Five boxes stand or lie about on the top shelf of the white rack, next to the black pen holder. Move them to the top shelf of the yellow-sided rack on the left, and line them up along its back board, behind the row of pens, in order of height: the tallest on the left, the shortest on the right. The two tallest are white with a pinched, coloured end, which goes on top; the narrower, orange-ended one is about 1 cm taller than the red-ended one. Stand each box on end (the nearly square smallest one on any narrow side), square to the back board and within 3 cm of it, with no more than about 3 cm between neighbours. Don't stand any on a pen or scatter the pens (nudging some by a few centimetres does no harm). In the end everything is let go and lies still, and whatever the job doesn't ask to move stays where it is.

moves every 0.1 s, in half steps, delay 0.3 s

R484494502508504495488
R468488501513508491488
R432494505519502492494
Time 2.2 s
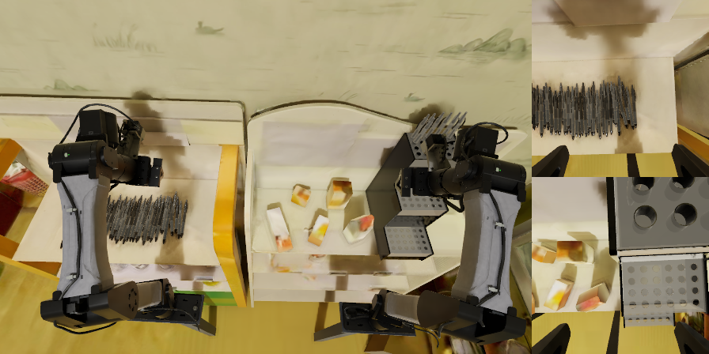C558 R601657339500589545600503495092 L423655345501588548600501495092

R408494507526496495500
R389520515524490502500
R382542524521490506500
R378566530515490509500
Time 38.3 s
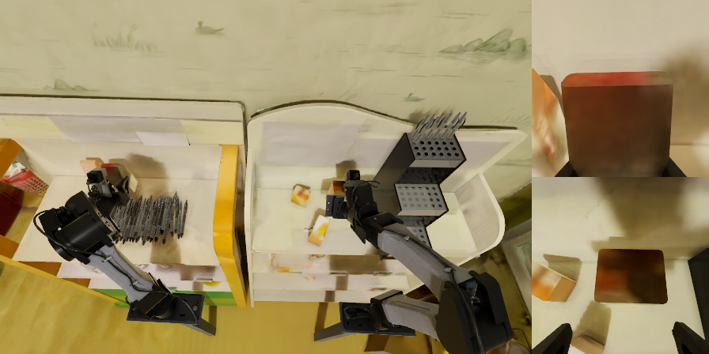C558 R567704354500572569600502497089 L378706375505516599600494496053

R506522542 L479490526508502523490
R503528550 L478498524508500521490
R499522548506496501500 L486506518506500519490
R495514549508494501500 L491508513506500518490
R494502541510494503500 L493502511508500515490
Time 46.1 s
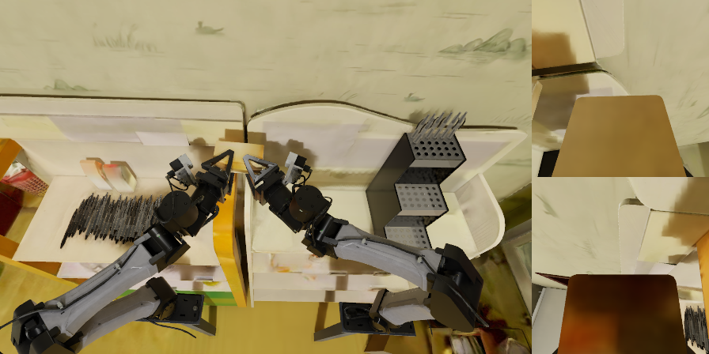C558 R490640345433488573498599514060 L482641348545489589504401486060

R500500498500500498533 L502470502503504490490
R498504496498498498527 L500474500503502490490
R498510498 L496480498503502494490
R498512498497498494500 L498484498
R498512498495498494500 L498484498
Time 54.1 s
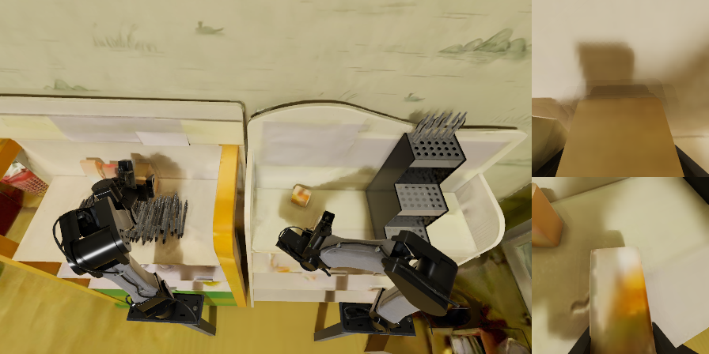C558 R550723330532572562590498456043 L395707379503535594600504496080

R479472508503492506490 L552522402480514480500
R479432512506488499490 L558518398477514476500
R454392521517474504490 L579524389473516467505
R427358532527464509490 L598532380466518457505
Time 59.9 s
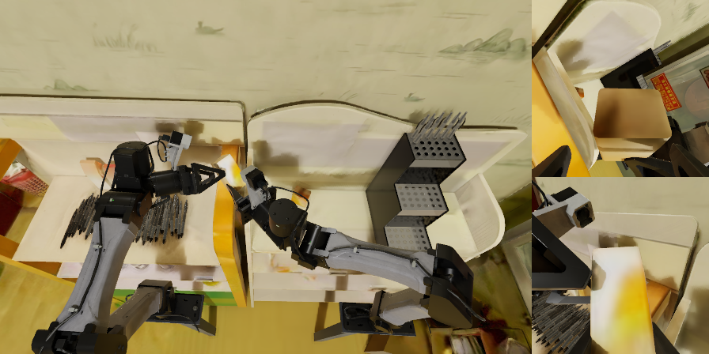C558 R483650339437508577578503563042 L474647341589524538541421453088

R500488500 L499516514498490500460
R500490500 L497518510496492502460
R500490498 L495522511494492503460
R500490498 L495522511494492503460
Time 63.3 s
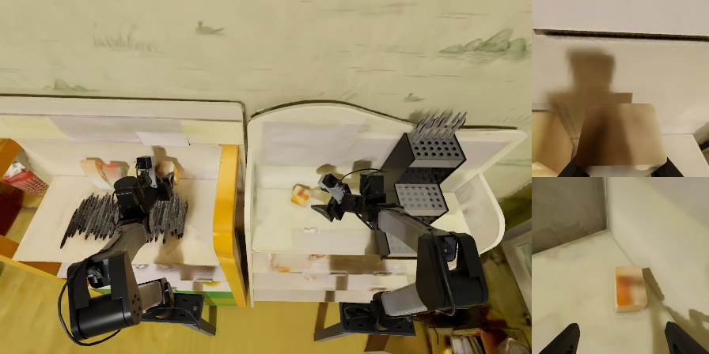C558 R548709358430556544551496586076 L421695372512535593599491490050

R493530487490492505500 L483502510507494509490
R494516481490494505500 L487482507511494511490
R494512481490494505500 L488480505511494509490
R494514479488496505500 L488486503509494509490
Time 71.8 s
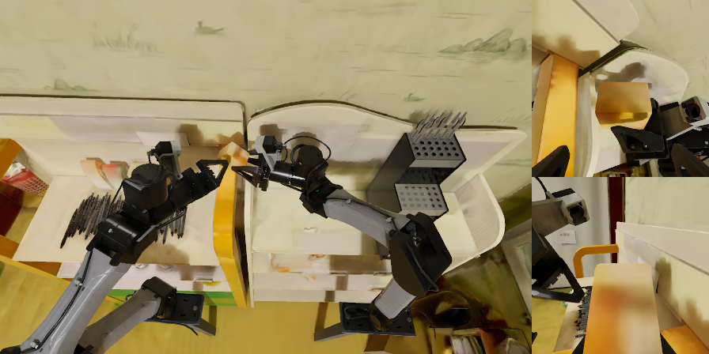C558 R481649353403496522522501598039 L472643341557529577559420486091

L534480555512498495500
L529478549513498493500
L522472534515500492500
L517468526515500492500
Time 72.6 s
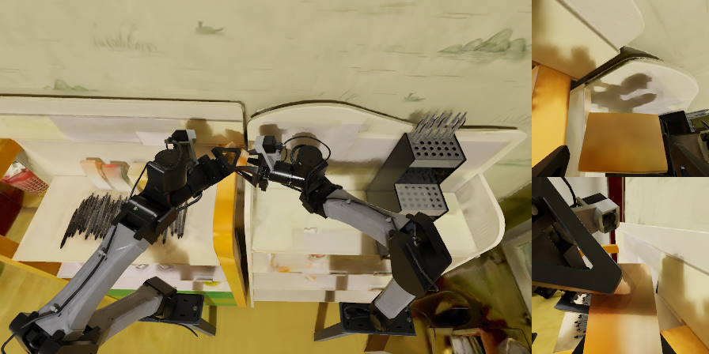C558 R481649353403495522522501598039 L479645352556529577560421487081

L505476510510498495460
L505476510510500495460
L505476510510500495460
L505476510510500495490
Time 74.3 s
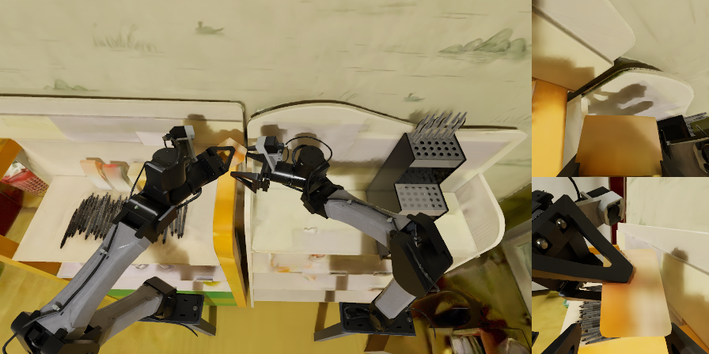C558 R484650352402495521521501598076 L476644354554525581562424482051

R552504477 L394584529528486554490
R528512481 L403606532522486556490
R514514482 L423622538514488559490
R512514483 L436624543508488563490
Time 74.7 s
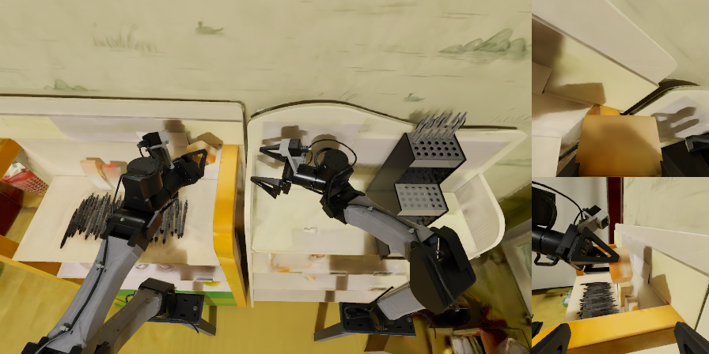C558 R497648351403494523523500597092 L455651358537523590578440483051

R513514485 L453632551504488564490
R513514485 L459636552501486566490
R513514485 L471634549498488559490
R513514485 L480626544497490553490
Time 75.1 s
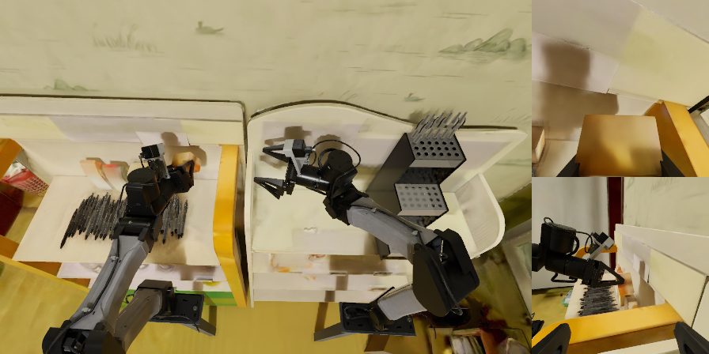C558 R498648350403494523523499597092 L443671365523529593592463488051

R513514485 L487608535498496542490
R513514485 L489596529497498532490
R511510489 L482580518494498523490
R507504493 L483576510491500515490
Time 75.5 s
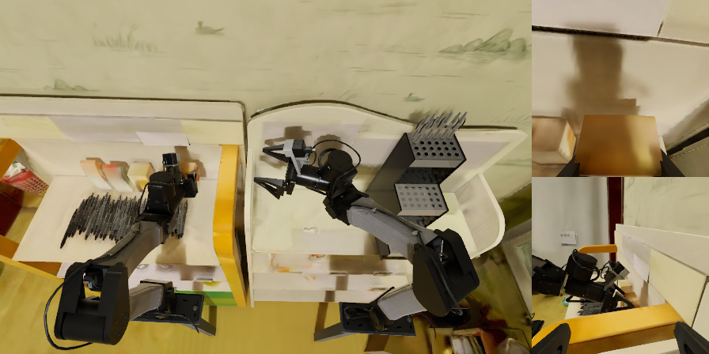C558 R498648350403494522523500597092 L440694373509540591599488495051

R504502498 L486550499493500509490
R504504500 L491530493497502506490
R502504500 L491514489
R502504500 L491514489
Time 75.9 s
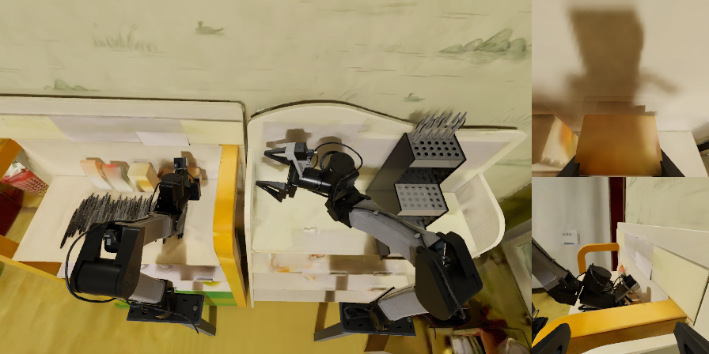C558 R499649348402495522522500598092 L439706377505545589600498496051

R502504500 L490518485494500505490
R502504500 L490522485494500505490
R502504500 L490524483492500503490
R502504500 L490524483492500503490
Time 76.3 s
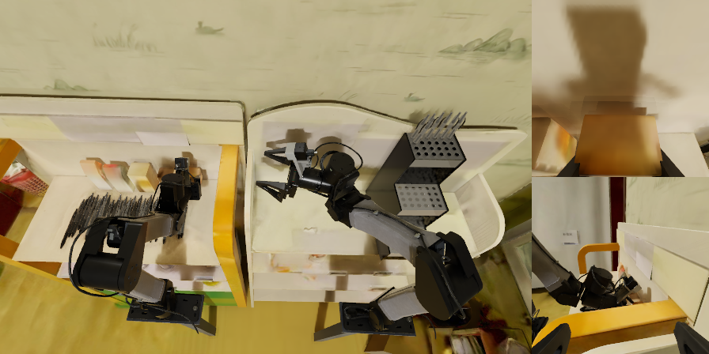C558 R499649348402495521521500598092 L439707378505544590600499495051

R502504500 L490524483492500503490
R502504500 L490524483492500505490
R502506500 L490524483492500503490
R500506500 L492522485492500503490
R500506500 L494522484494500503490
L494524482492500503490
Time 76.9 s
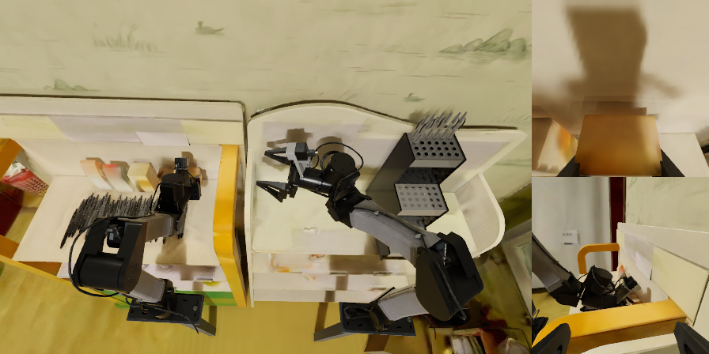C558 R499649348402495522522500598092 L438707378505544590600499495051

L494524484492500503490
L494522484494500503490
L494522484494500503490
L494524484492500503490
L494522484494500503490
L494522484494500503490
L494522484494500503490
L494522484494500503490
L494522484494500503490
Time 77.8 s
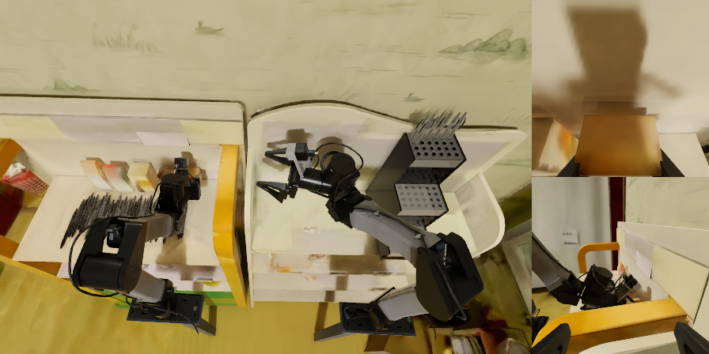C558 R499650348402496522522501598092 L438707378505544590600499495051

L495518488494500503490
L495510494
L498504498
L498504496
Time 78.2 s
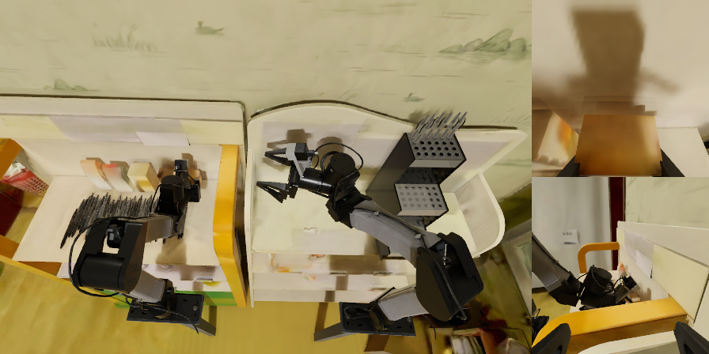C558 R499650348402496522522501598092 L438709377505546589600500495051

L500504496
L496512500500498496490
L492520503501494492490
L489530507503492488490
L489530511505490485490
L495524511507492487490
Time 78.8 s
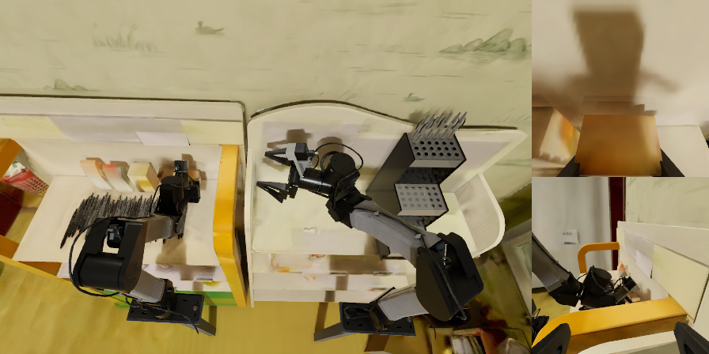C558 R499650348402496522522501598092 L437710377504546589600500495051

L499516510507494489490
L501508506507496493490
L501506506507496493490
L500506502505498493490
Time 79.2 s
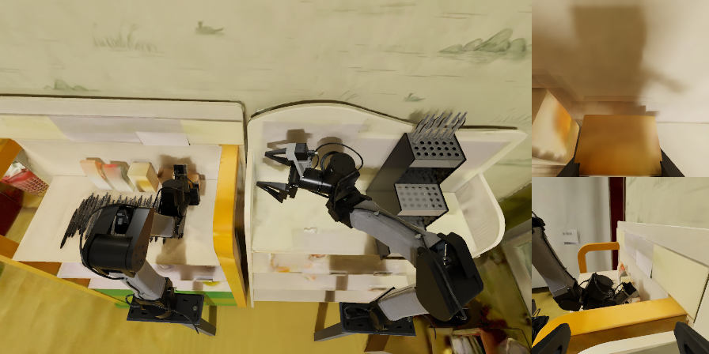C558 R499650348402496522522501598092 L436717377503547588600497499051

L500510500502498496490
L500510498500498496524
L500510498498498496524
L500510496498498496521
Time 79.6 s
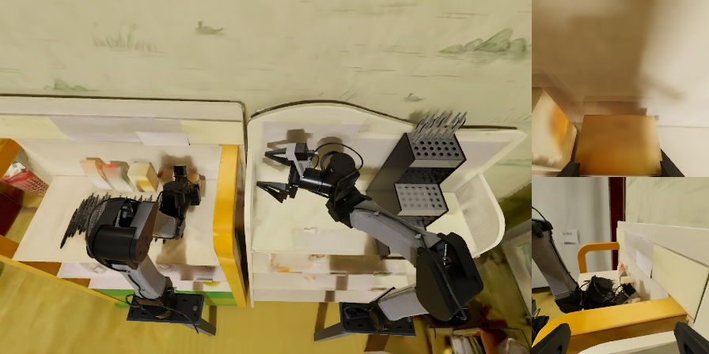C558 R499650348402496522522501598092 L436718378503543590600496499051

L500510496496498496500
L500512496496498496500
L499512494496498496500
L502512496496498496500
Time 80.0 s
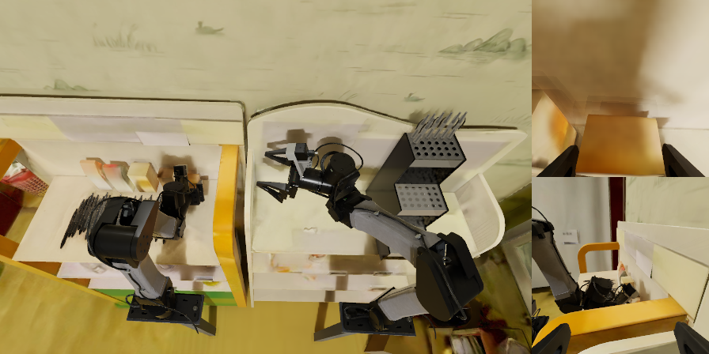C558 R499650348402496522522501598092 L436717379503542591600496499074

L506510495496498496500
L507508473492500499500
L509508451486502501500
L511504433482506502500
L517500428482510504500
L519500426478518504500
L518508422473524507500
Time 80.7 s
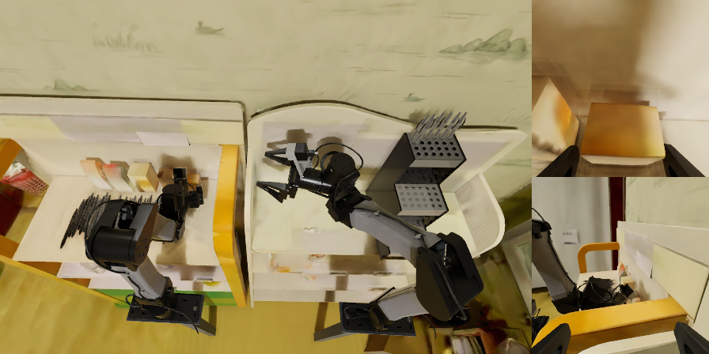C558 R499650348402496522522501598092 L436718376502544590600496499074

L495486434475520507511
L476470444474514505511
L456472442474506503513
L454472442476502500508
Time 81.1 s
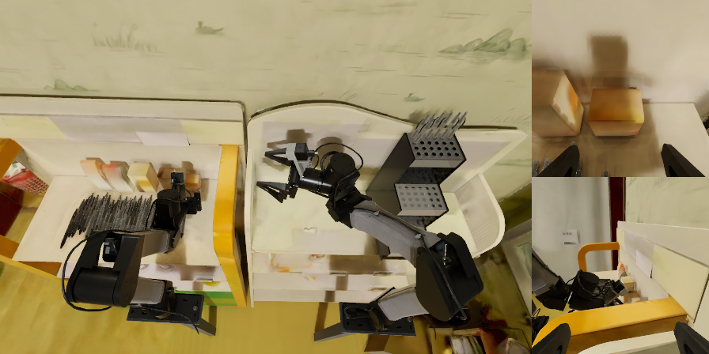C558 R499650348402496522522501598092 L437711367506545589600499494076

L464476443480502498500
L472478445481502496500
L484464461491502495500
L487448475500502496500
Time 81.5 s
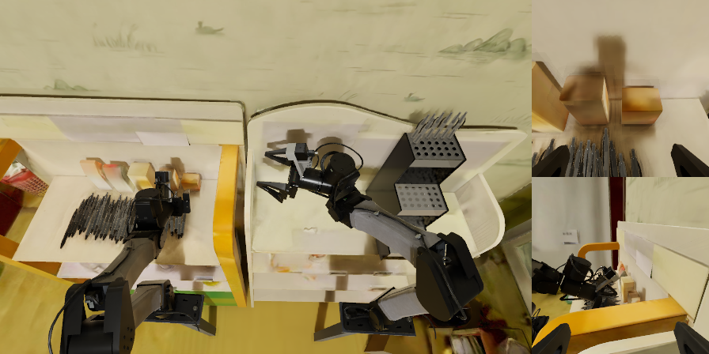C558 R499650348402496522522501598092 L428703361503547588600501496091

L501460486
L507476491498506496500
L513492493496506496500
L513494493496506496500
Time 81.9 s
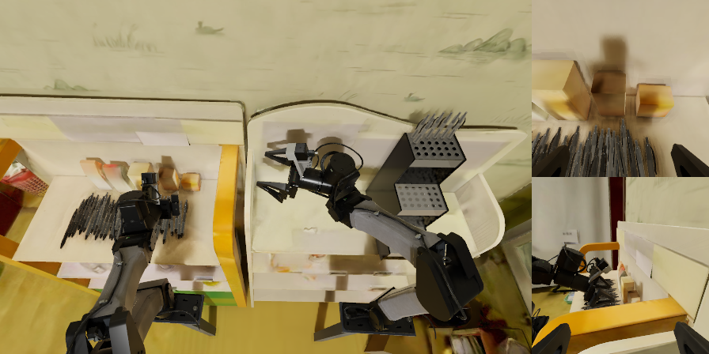C558 R499650348402496522522501598092 L421696355499548588600501501091

L512492495496506496500
L512492495498506496500
L512490495498506496500
L512490497498506496500
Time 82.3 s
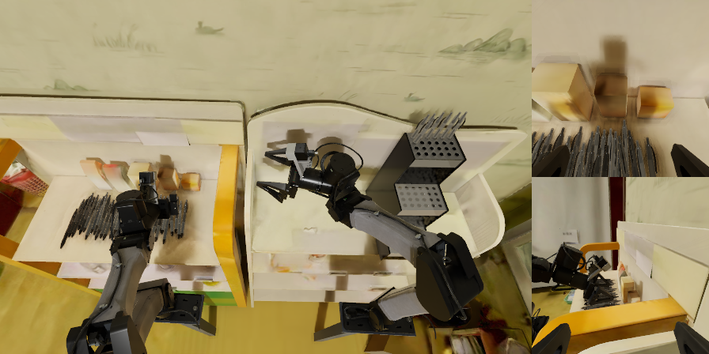C558 R499650348402496522522501598092 L420695355499548588600501501091

L512490497498506496500
L512490497498506496500
L512490497498506496500
L512490497498506496500
L510490497
L506490497
L504496498
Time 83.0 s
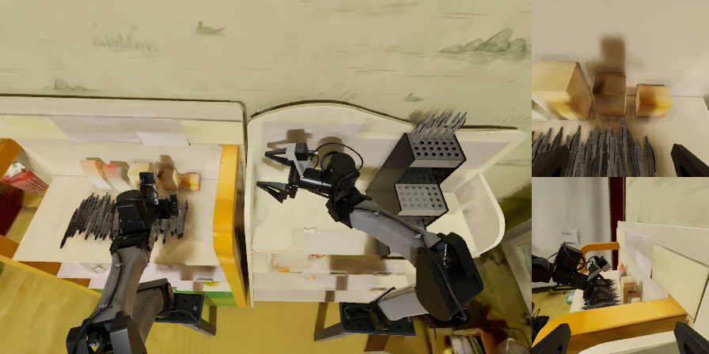C558 R499650348402496522522501598092 L421695355500549587600501500091

hold
hold
hold
hold
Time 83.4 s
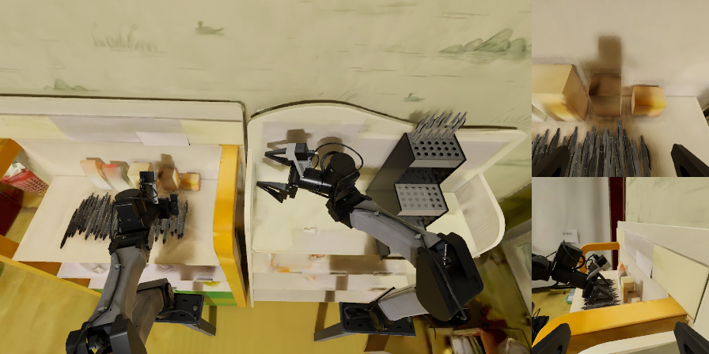C558 R499650348402496522522501598092 L422694355502549587600500498091

hold
hold
hold
hold
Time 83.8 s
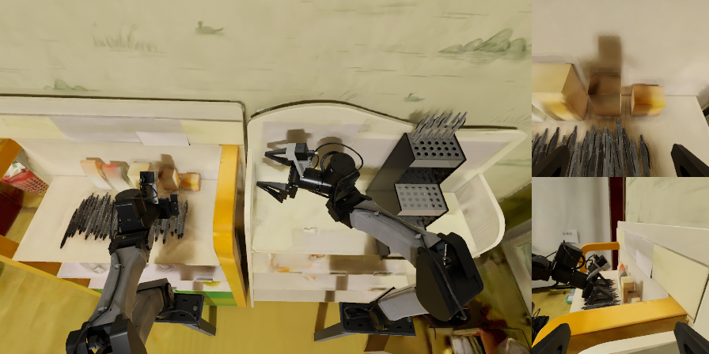C558 R499650348402496522522501598092 L422694354502549587600499498091

hold
hold
hold
hold
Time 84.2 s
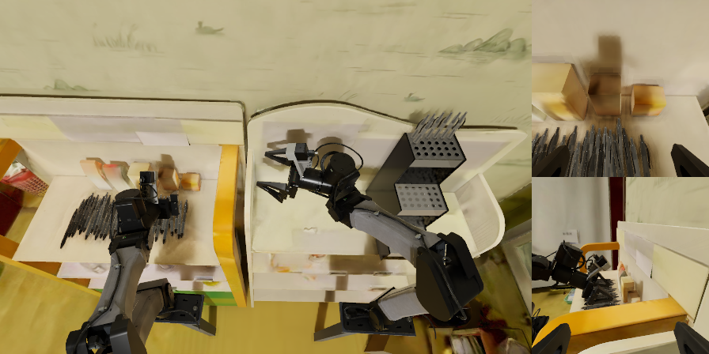C558 R499650348402496522522501598092 L422694354502549587600499498091

hold
hold
hold
hold
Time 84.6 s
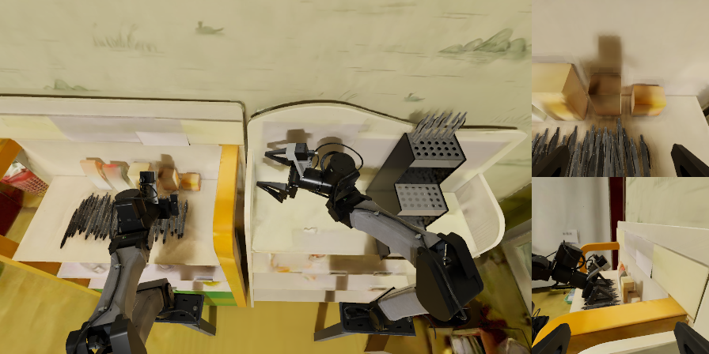C558 R499650348402496522522501598092 L422694354502549587600499498091

done
